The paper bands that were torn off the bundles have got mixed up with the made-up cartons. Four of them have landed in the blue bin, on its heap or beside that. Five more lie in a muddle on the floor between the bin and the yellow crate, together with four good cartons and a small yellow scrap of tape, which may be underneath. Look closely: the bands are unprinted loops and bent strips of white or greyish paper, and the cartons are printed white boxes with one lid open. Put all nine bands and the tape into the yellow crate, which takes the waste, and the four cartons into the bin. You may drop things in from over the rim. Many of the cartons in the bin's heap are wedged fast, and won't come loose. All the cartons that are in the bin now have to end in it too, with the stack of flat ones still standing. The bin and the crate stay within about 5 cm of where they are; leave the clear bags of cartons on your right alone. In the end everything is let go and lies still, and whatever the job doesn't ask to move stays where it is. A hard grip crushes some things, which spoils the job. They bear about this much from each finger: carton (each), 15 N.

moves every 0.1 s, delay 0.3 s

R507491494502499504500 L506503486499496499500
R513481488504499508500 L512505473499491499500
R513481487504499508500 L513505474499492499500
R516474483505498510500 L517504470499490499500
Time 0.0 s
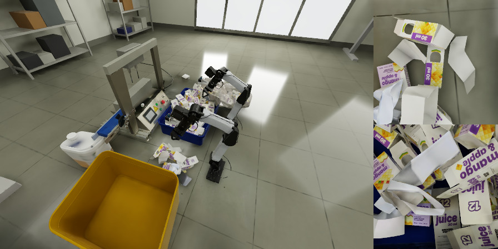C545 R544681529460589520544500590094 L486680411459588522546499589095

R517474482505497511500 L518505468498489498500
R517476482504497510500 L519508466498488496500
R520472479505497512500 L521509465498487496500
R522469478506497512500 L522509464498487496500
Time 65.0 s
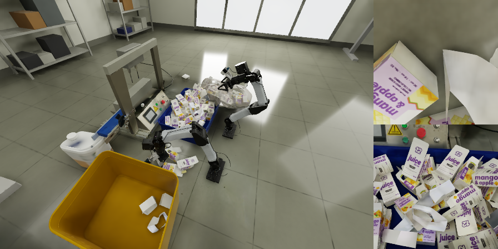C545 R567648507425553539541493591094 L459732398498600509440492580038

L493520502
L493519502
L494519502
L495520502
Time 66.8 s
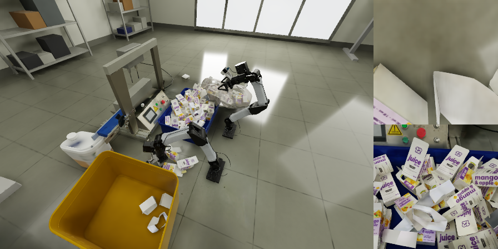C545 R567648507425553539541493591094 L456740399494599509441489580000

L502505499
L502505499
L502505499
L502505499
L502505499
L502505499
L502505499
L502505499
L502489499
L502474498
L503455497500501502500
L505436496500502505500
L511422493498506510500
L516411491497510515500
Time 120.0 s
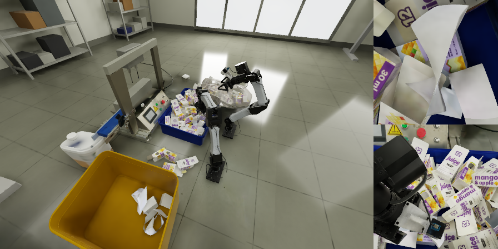C545 R567648507425553539541493591094 L536713506505595531565521427067

hold
hold
hold
hold
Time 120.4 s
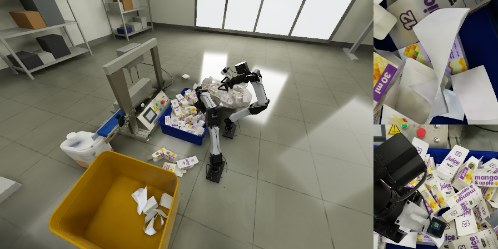C545 R567648507425553539541493591094 L536713507506595532564521426067

L501515505500499500474
L502526509500499500474
L503534511500499500486
L503534512
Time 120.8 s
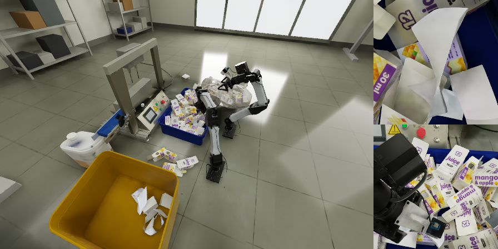C545 R567648507425553539541493591094 L536713507507595532564520426060

L503528513
L502521512
L503518510
L503516508
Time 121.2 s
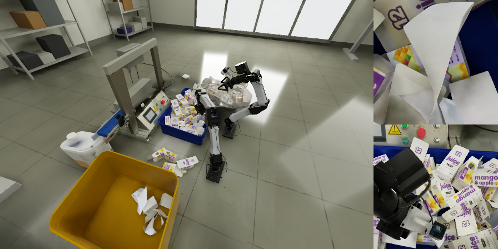C545 R567648507425553539541493591094 L536722508507595530564519426041

L503515507
L503515506
L504515505
L504515504
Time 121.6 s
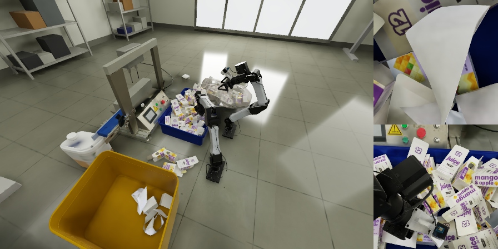C545 R567648507425553539541493591094 L536726511507595532564520426041

L504514503
L503511502499499500460
L503509501499499500460
L503507501500499500483
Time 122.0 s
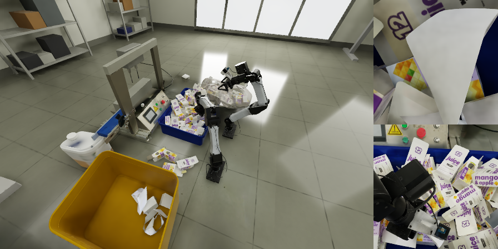C545 R567648507425553539541493591094 L536728512507594532564520426041

L503506500499499500490
L503506500499499500490
L503506500499499500491
L503506500
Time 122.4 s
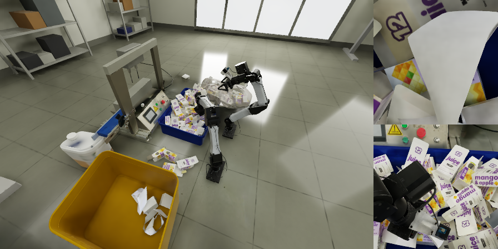C545 R567648507425553539541493591094 L536729512507595532564520426011

L503506500
L503506500
L502506500
L502506499
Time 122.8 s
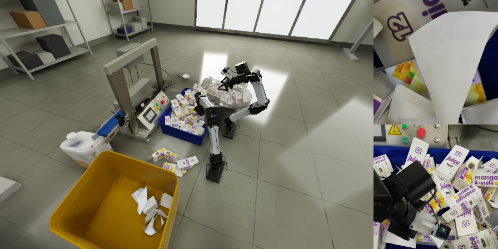C545 R567648507425553539541493591094 L536729513506594532565521427010

L502505499
L502504499
L502503499
L502503499
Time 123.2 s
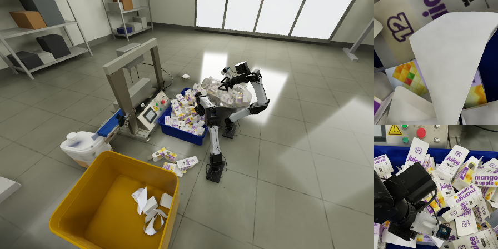C545 R567648507425553539541493591094 L536730513506594532565521427010

L502503499
L502503499
L502503499
L502502498
L501502498
L501502498
L501502498
L501502498
L501502498
L501501498
L501501498
hold
L500485497
L499469494500499500491
L498451488501496499491
L496433483503492500491
L490422479508485500491
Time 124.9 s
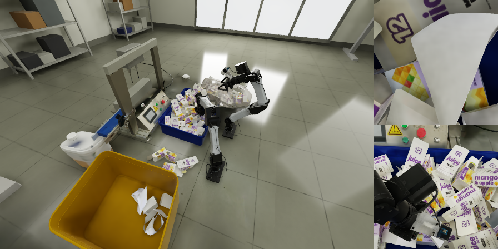C545 R567648507425553539541493591094 L536730513506595532565520427010

L488429485510486502491
L486423481513482502492
L484424479514478502492
L481424476516474501492
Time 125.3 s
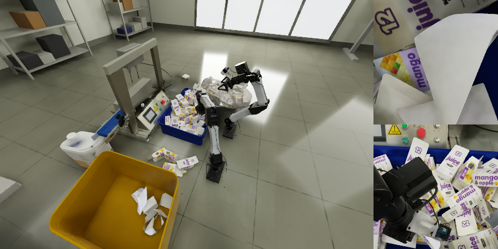C545 R567648507425553539541493591094 L539723508508596526569513429009

L479425472516471501492
L477429470516470501492
L477431471516469501492
L477434470516469500492
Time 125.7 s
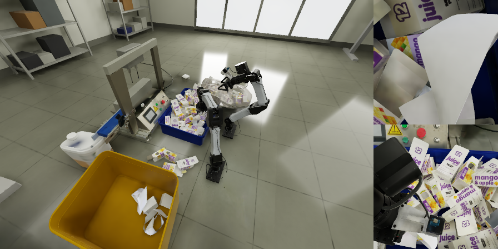C545 R567648507425553539541493591094 L539710502507595532580514441009

L477434470516469500493
L477435468516469500493
L478435467516469500493
L479435467517469500493
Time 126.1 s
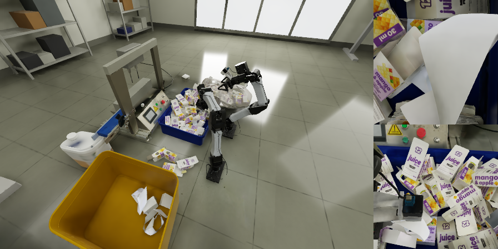C545 R567648507425553539541493591094 L537697494502592539592513463009

L479435466517469499493
L478433466518469499493
L480442474517476501493
L483451481515483504493
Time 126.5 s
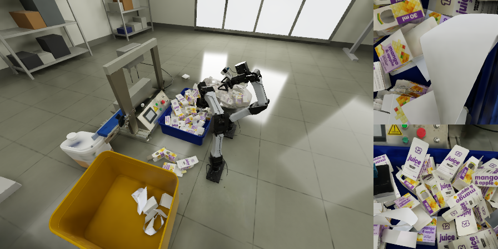C545 R567648507425553539541493591094 L534687486497590544599509487009

L486461487512488506493
L486465490511491507493
L486465491511492507493
L486465492512493507493
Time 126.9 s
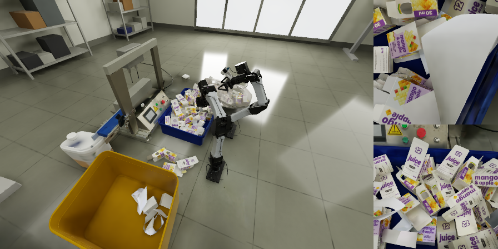C545 R567648507425553539541493591094 L533680481494587548600504504008

L488467493511494507493
L491474495509496506493
L495484500506498504493
L497497503
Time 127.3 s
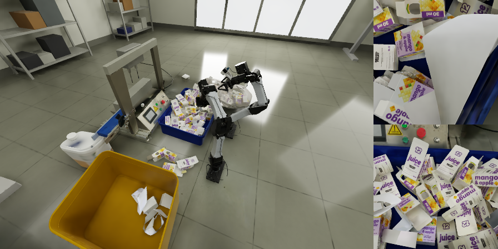C545 R567648507425553539541493591094 L531677480490586550599506510008

L498504504
L499505504
L500505503
L500506502
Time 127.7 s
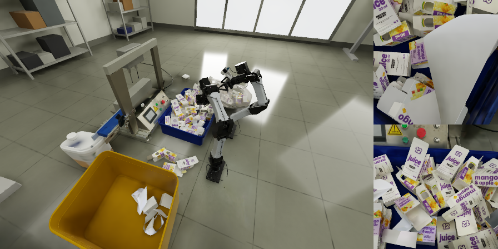C545 R567648507425553539541493591094 L529670478484581556599510513008

L500506502
L500505501
L500505501
L501503500
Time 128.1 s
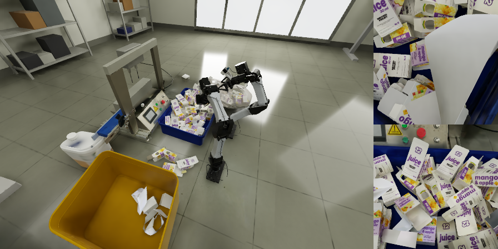C545 R567648507425553539541493591094 L529670479484581557599510513008

L501502500
hold
hold
L498500499
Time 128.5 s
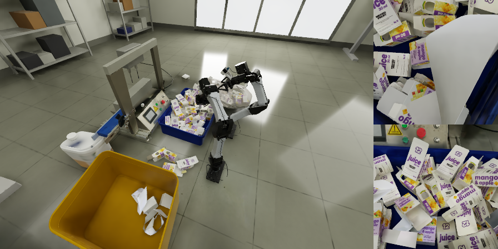C545 R567648507425553539541493591094 L529671479484582556599510513008

L491499498500497500494
L479498496501493500494
L466497494502489500494
L454494491503485500494
L443491486504481500494
L435487481506478501494
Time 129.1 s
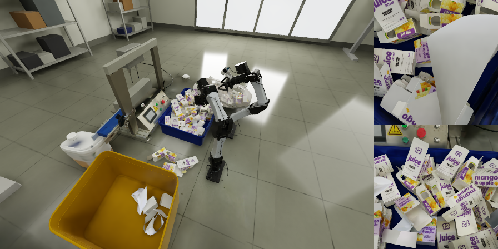C545 R567648507425553539541493591094 L526672479483582555598510516008

L428484473507475502494
L423483464508473502494
L419482454508471503494
L418483444507469504494
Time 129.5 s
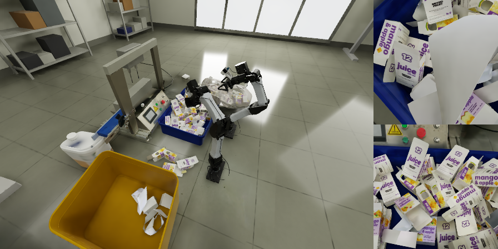C545 R567648507425553539541493591094 L504672473470581550591509540007

L420483433507468504494
L423483422507467505494
L428483411507466506494
L436482402507466507494
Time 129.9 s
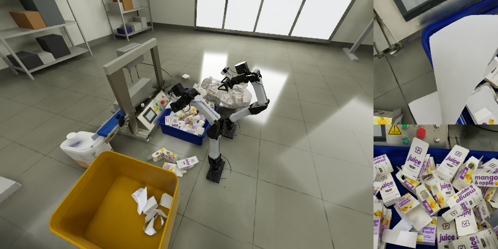C545 R567648507425553539541493591094 L476669456453578540572508569007

L445482395506466507494
L455481390505467508494
L466482388504467508494
L478484388504468508494
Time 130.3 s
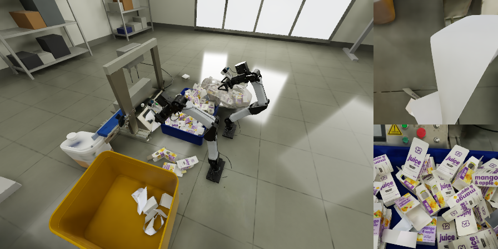C545 R567648507425553539541493591094 L453667429439575524543506590007

L489484390503470508494
L498484394502472508494
L506484401501474508494
L512489403499474506495
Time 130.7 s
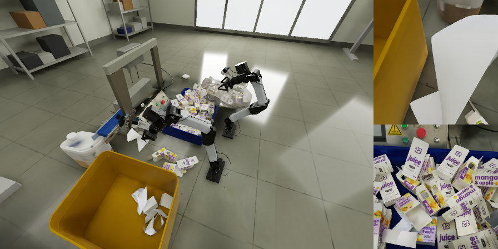C545 R567648507425553539541493591094 L440664389430572500504504600007

L516495408498475504495
L517492428499480505495
L515487446498485506495
L512484460498488506495
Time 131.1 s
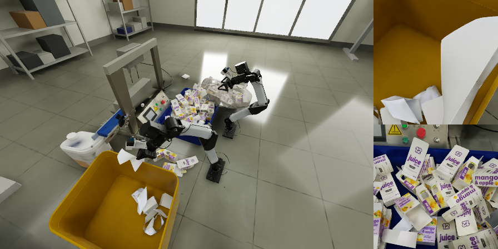C545 R567648507425553539541493591094 L440661355429567480473500596006

L507486475498492505495
L502489488498496504495
L500492496498498503495
L499492498498499503495
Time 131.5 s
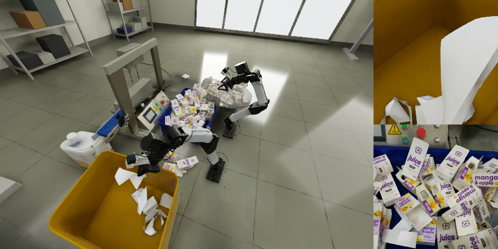C545 R567648507425553539541493591094 L446661332433566465453499589006

L499493498
L500494499
L501494499
L501494499
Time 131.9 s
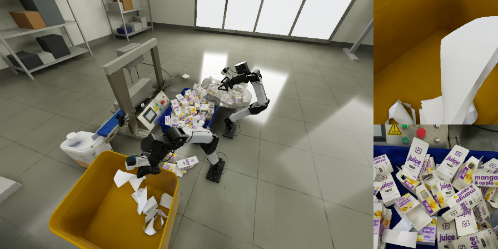C545 R567648507425553539541493591094 L446660330433565464452499588006

L502492500
L502492501
L503493501
L503493502
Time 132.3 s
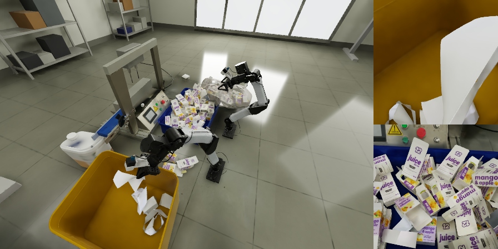C545 R567648507425553539541493591094 L446661330433565463452499588006

L502494502
L501496501
hold
hold
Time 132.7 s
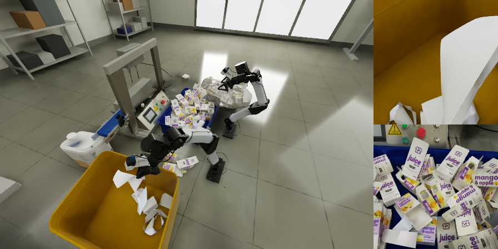C545 R567648507425553539541493591094 L446660329433564463451499587006

hold
L500500500500500500540
L500501500501500499540
L500501500501500499540
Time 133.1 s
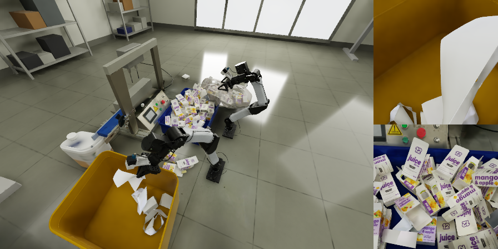C545 R567648507425553539541493591094 L446659330432563462451499587006

L500503500501500499522
L498511499502500497515
L498515499502500496500
L498513499502500497500
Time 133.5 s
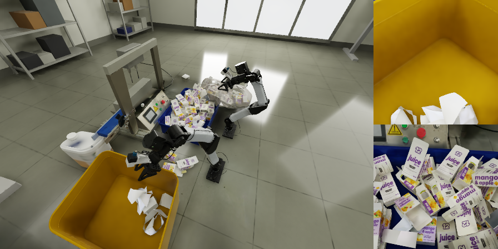C545 R567648507425553539541493591094 L447655330430560461451499587057

L498511499502500497500
L499505500
hold
L500496500
